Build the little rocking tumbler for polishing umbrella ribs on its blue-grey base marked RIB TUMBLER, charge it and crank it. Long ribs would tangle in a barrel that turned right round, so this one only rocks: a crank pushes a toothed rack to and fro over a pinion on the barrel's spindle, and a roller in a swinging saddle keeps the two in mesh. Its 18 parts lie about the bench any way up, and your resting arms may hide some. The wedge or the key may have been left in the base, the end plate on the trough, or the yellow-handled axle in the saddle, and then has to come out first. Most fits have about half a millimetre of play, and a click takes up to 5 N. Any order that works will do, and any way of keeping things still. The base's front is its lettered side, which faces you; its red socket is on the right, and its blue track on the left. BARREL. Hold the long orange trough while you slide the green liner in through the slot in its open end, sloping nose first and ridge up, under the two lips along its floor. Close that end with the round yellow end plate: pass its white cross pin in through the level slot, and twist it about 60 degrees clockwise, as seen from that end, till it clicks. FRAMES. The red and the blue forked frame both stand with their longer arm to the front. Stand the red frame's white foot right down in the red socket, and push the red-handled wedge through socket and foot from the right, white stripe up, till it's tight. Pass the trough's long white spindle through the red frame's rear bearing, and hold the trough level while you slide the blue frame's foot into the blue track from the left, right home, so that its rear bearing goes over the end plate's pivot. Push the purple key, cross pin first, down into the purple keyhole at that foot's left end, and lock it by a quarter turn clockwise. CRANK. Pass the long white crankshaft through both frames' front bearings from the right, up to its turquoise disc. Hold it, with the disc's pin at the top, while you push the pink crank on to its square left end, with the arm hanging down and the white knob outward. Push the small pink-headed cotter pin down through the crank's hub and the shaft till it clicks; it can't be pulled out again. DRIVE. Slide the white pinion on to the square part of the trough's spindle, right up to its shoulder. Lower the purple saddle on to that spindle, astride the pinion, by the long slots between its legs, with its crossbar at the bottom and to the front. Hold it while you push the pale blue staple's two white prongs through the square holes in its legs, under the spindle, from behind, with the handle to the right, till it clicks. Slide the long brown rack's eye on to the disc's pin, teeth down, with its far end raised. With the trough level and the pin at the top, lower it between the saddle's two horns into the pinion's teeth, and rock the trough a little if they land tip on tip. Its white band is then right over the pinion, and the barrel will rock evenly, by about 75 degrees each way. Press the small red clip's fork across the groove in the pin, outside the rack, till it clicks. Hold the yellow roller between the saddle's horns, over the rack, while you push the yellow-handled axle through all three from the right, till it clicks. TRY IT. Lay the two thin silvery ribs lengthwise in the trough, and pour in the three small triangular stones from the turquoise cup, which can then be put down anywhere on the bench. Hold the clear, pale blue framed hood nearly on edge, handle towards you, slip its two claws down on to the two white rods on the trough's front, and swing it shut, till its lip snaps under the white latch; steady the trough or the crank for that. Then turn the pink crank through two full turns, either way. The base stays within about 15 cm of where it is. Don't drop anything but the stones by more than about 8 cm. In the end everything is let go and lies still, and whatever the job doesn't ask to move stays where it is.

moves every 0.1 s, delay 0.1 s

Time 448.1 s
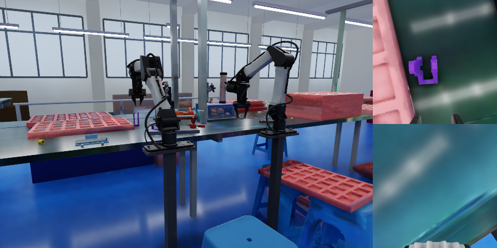C510 R581558604499599511599502484039 L423535618493586551599498517025

R465501491495476519490
R465499492497476520490
R464499493497476521490
R464498493498476521490
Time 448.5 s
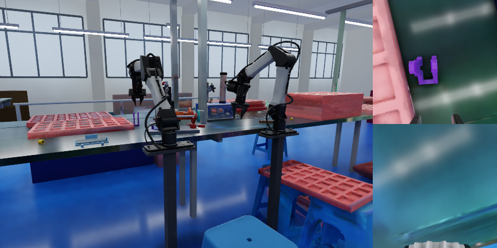C510 R574558601483599504599516506039 L423535618493586551599498517025

R463497494499476522490
R463496494500476522490
R463495494501476522490
R463493495502477523490
